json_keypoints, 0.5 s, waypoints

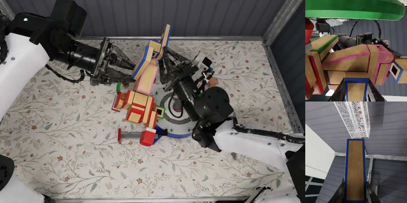R 373 -38 309, 80 50 33, 22 28 -94, 31. L 301 42 316, -16 -93 -33, 96 -23 18, 31. Camera 3 4 709, 49 -2 -87, -1 -100 2
{"right": {"points": [276.3, -97.5, 269.1, 367.1, -45.0, 332.7, 378.0, -30.9, 285.3]}, "left": {"points": [320.4, 153.3, 355.8, 325.7, 35.9, 320.5, 277.1, 47.4, 311.4]}}

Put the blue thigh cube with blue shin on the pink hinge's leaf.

{"right": {"points": [274.9, -96.5, 270.1, 368.0, -39.3, 320.8, 372.4, -33.6, 302.1]}, "left": {"points": [320.3, 153.3, 356.2, 310.9, 39.4, 318.2, 291.8, 43.9, 314.6]}}
